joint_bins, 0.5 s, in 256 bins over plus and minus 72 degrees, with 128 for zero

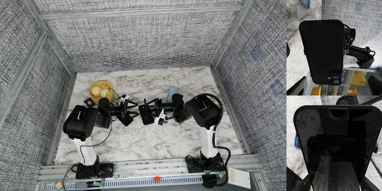R joints 22 120 43 72 -66 -85, 316 -5 115, 2 100 -5, 16 5 99, 74. L joints -14 112 35 72 75 -93, 298 62 142, 1 -100 -1, 13 -1 99, 94. Camera -117 21 921, 55 -1 -83, -5 -100 -3

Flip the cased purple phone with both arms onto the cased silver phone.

128 128 128 128 128 128 163 128 129 128 131 129 126 255
